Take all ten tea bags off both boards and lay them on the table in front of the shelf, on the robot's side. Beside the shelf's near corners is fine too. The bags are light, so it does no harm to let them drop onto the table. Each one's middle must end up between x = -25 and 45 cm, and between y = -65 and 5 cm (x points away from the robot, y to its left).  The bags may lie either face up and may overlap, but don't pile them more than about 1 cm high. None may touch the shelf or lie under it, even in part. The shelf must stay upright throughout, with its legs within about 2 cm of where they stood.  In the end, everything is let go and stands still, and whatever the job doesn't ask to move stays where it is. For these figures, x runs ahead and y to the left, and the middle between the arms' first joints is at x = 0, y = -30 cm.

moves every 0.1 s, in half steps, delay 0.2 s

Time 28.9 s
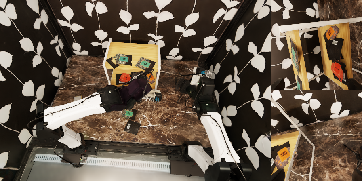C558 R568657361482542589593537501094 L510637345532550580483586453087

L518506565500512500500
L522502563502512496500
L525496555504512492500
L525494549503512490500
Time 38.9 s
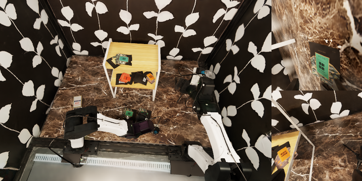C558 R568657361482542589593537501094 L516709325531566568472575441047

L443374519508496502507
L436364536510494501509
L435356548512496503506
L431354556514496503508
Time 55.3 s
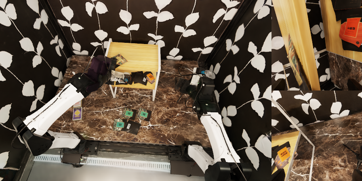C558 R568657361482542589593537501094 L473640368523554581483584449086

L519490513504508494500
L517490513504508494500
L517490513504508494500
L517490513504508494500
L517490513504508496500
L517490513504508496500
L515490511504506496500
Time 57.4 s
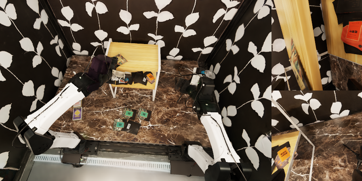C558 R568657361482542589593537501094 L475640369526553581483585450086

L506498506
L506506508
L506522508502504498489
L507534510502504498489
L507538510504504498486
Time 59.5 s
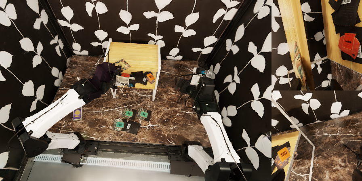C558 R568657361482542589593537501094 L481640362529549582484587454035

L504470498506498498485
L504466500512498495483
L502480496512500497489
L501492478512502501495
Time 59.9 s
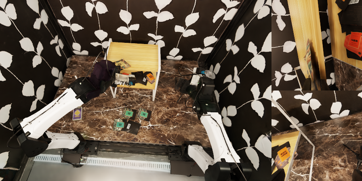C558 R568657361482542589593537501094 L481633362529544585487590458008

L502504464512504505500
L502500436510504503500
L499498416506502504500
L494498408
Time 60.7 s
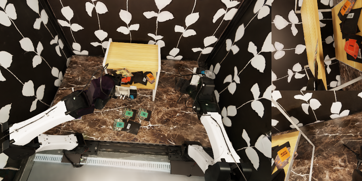C558 R568657361482542589593537501094 L484629344535535587487594468003

L457642481480490507498
L463642482480492503498
L469636482482496499498
L477632483482498495498
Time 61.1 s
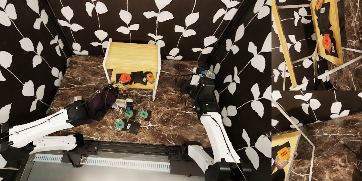C558 R568657361482542589593537501094 L478650338529545584480589459003

L481630485482498493498
L483630485481498491498
L487630485481498491498
L489626487481498489498
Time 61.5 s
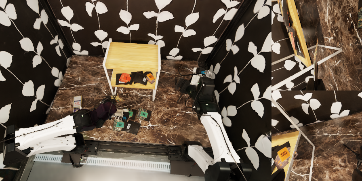C558 R568657361482542589593537501094 L471675335524556579475582449003

L493622488483500489498
L502606494489500487498
L510592497493500486498
L520558505499500484498
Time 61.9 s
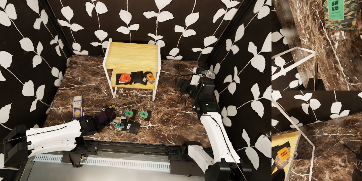C558 R568657361482542589593537501094 L465702331520566572473574439003

L523536509503500482498
L514524501499502488533
L504522492496502494533
L501514490496502496522
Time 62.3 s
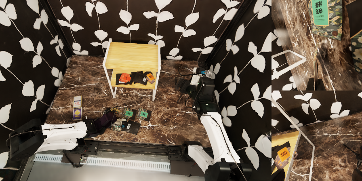C558 R568657361482542589593537501094 L467708332523564574477577440007

L504504496
L504504496
L502504496
L502504496
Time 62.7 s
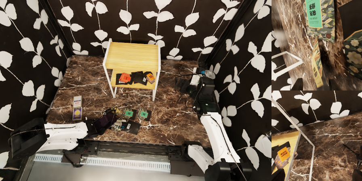C558 R568657361482542589593537501094 L467710332524565573477576439034

L500504498
L500504498
L502504496
L502504496
L502504496
L502504496
L502504496
L502504496
L500504498
L502504496
L502504496
L502504496
L500504498
L500504498
L502504496
L502504496
L502504496
L502504496
L502504496
L502504496
L500498494
L497492490
L495478480498500498511
L492466470498500500511
L494448474500500500517
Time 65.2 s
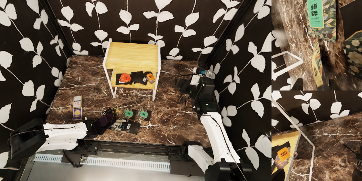C558 R568657361482542589593537501094 L467709331525564573479577439036

L497434486502498502511
L507424510504498502516
L520420527508500504510
L535414550512504503515
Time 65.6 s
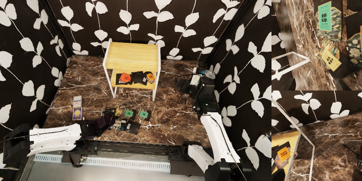C558 R568657361482542589593537501094 L469700328529562573480578441057

L546408565514508503510
L555406575516510501514
L567402576518514497509
L563418578516516495509
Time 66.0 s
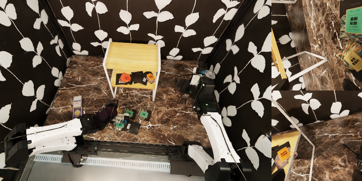C558 R568657361482542589593537501094 L475686337528558576480581445078

L555432581514514495505
L541458580510512495500
L535476576508512496500
L530490570508512494500
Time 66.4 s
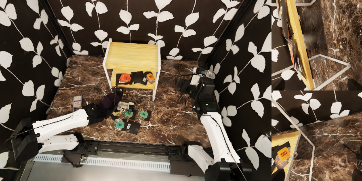C558 R568657361482542589593537501094 L481677349530554579479584450086

L528496564508510494500
L528494562508510494500
L528492562508510492500
L526488559508508492500
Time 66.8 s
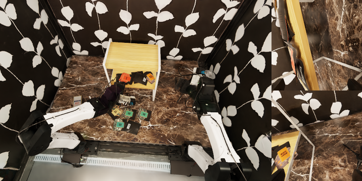C558 R568657361482542589593537501094 L482680359530555578477584450086

L523490553508508492500
L522486541508508494500
L522484533508508494500
L519480521508508494500
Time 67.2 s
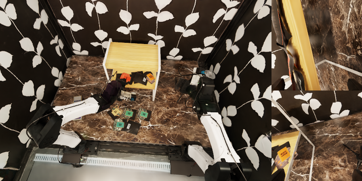C558 R568657361482542589593537501094 L483683367531555578478584450086

L517478515508506494500
L515480511506506494500
L513482511506504496500
L511484509504504496500
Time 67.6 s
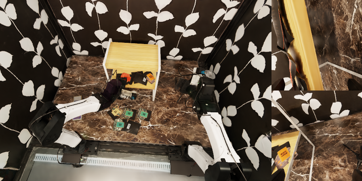C558 R568657361482542589593537501094 L484683369532554578478584451086

L511484509504504496500
L511484509504504496500
L511484509504504496500
L511484509504504496500
L511484509504504496500
L509486510
L506490508
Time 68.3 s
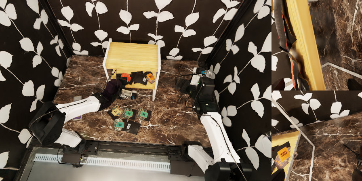C558 R568657361482542589593537501094 L485683369533553578478585452086

L506490508
L506490506
L508490506
L508490506
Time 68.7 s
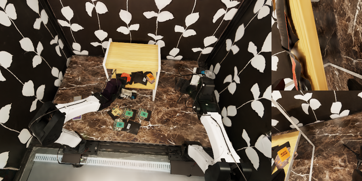C558 R568657361482542589593537501094 L485682370534553578478585452086

L508490506
L508490506
L508490506
L506492506
L504494504
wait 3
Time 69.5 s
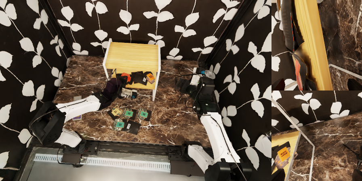C558 R568657361482542589593537501094 L486681370535552578479586453086

L500506502
L500514504
L500528504500498500493
L500540504500498502493
L498548502500500502491
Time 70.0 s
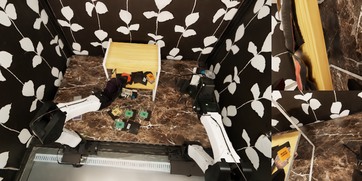C558 R568657361482542589593537501094 L486682371536551578479586454084

L494554498498500502494
L492544496498498502495
L492530494
L487528479496500504492
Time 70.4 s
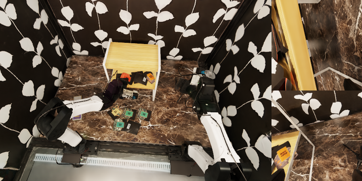C558 R568657361482542589593537501094 L487686372536550579479587454075

L482526467494500504493
L477524455492500506488
L475524445490498509491
L475524443490498509488
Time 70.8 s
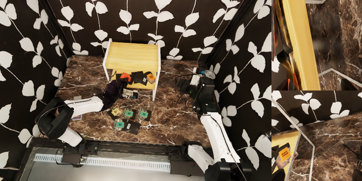C558 R568657361482542589593537501094 L487685373537547580482588457066

L478524439489498509492
L479520443489496509490
L477518447489496509494
L479508457490494507494
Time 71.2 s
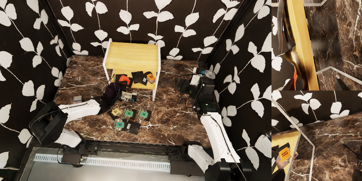C558 R568657361482542589593537501094 L486684367538546580481589458051

L478500465490494507500
L482492473494494504487
L485486481498494502489
L491478487502496500478
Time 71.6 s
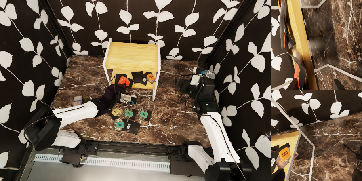C558 R568657361482542589593537501094 L485682363537549579479587456042

L496472492504496498483
L498468494506496498480
L498466496508496498489
L497464490516496495490
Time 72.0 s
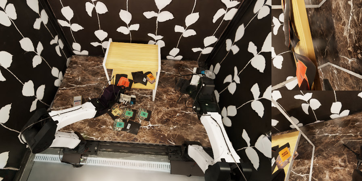C558 R568657361482542589593537501094 L484680362537548580480588457014

L493468484520496493495
L491476458518496493500
L484496433512496499500
L485494415508496500500
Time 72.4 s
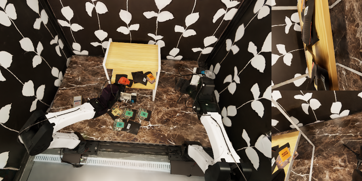C558 R568657361482542589593537501094 L486673361539539583484592464001

L480488407506494498500
L487504409500490500499
L493528410492488506499
L523560416485486513499
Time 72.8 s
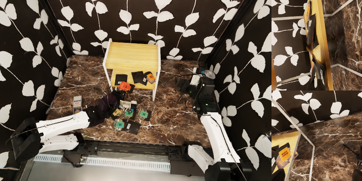C558 R568657361482542589593537501094 L487669348544533584485594470001

L545580423479484515499
L566584430477482515499
L574574433479480511499
L574564435480480507499
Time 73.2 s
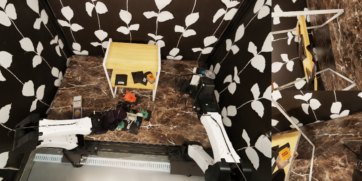C558 R568657361482542589593537501094 L497677333543542580479591464001

L574566433480482507499
L572568434481484509499
L572570432481484511499
L566572434483486513499
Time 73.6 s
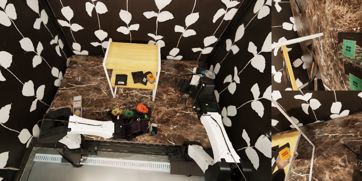C558 R568657361482542589593537501094 L515688321539553575475585453001

L560574436483488513499
L527580456489490513499
L502586472493492510499
L481576487497492510499
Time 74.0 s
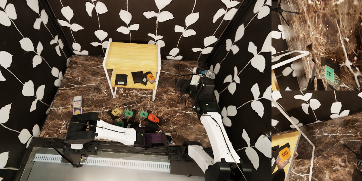C558 R568657361482542589593537501094 L532698311536562570475579444001

L479564491498494508499
L481542491500496504534
L479528489500498504534
L479520489502498504522
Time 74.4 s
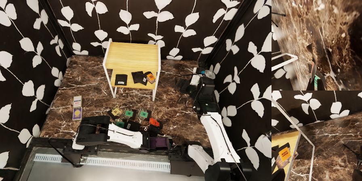C558 R568657361482542589593537501094 L533708309532565569474576441007

L477518491502498506500
L477518491502498508500
L476518493502498508500
L476518493502498508500
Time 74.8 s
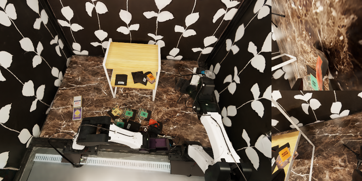C558 R568657361482542589593537501094 L533709308533564569475576440034

L476518493502498508500
L476518493503498510500
L476518493503498510500
L478516495503498510500
L476516497503498510500
L476516499503498510500
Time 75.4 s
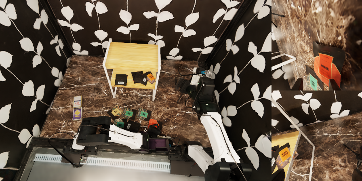C558 R568657361482542589593537501094 L533709308533565569476576440034

L476516499503500510500
L476516499503500510500
L478516499505500510500
L482512499504500508500
L482510499502500508500
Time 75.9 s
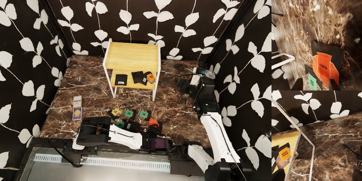C558 R568657361482542589593537501094 L532710308533565569475576440034

L482510499502500508500
L482510499502500508500
L484510499504498508500
L482510499504500508500
L484508499502500508500
L484508499502498508500
L486506499504498506500
L486506499504498506500
L488506499504498506500
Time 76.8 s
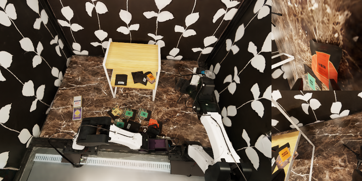C558 R568657361482542589593537501094 L532710308532565569475576440034

L486506501502498506500
L486506501504498506500
L486506501504498506500
L486500497504498506500
L484494493504498506500
L479478485504498506512
L475460479504498506512
L467434492506496502517
L464408506508494498511
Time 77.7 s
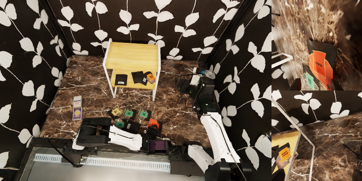C558 R568657361482542589593537501094 L531711306531566568472575440042

L457390545512492493514
L446390575516490493508
L432400606518490497512
L425406627520490501508
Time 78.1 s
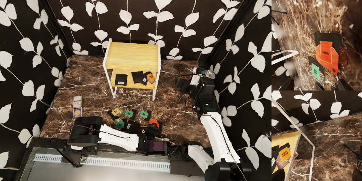C558 R568657361482542589593537501094 L528700305533565568474576440061

L432406630522492501512
L439402624522496499508
L447408619522498499511
L451414617518500499507
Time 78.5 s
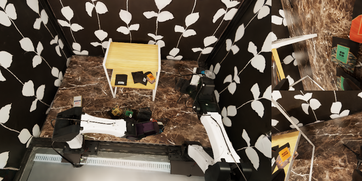C558 R568657361482542589593537501094 L517687325529560575480580444076

L467434610514502499507
L478450603512504499500
L495472588508508500500
L509484580506508498500
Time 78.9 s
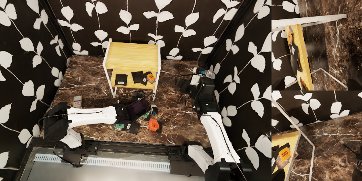C558 R568657361482542589593537501094 L508677345525554581483584449086

L518496573506508498500
L522506569504508496500
L520506567504508496500
L520502567506506494500
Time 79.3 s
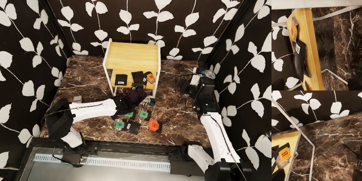C558 R568657361482542589593537501094 L507678357524553581482585450087

L522496561506506494500
L521494557506506494500
L519490543506506494500
L514486535506504494500
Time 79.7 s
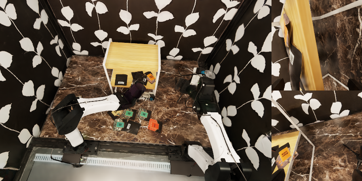C558 R568657361482542589593537501094 L508683367525554580481584449087

L511484523506504494500
L511482515506502494500
L511482511504502496500
L509484511
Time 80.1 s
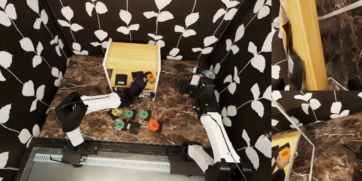C558 R568657361482542589593537501094 L508684370526553581481585450087

L507484510
L507486510
L505488510
L505488510
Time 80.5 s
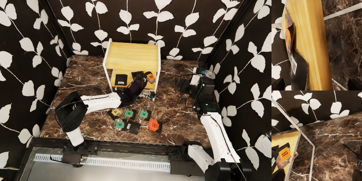C558 R568657361482542589593537501094 L509683371527553581482585451087

L505488510
L505488510
L505488510
L502488508
L500492504
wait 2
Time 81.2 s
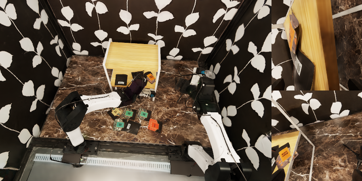C558 R568657361482542589593537501094 L509682372527552581482585451087

hold
L500504502
L502512502
L502526502502500498495
L500540502500500500495
L498550500500500500494
L494556498
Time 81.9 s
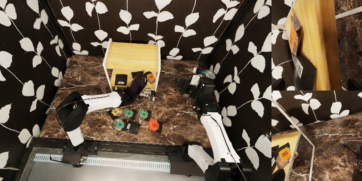C558 R568657361482542589593537501094 L510682372528551581483586452085

L494544496
L494530496
L485526485496500504492
L478524475496500504492
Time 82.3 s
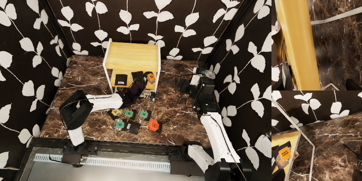C558 R568657361482542589593537501094 L511687373529549582484587453081

L468524464494500506489
L461524452492500508492
L459524448491500511488
L463524446491500511492
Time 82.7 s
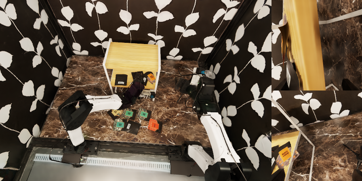C558 R568657361482542589593537501094 L510685372530546583487589455069

L468524442491500511489
L470524442491498511492
L471520444491498511490
L469516448491496511494
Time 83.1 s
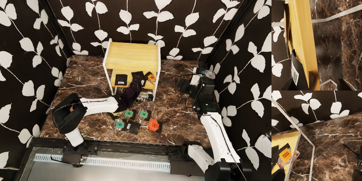C558 R568657361482542589593537501094 L507684367531546583486589456055

L469506456491496511494
L472498464492496508500
L476488471496496506489
L481480479498496504490
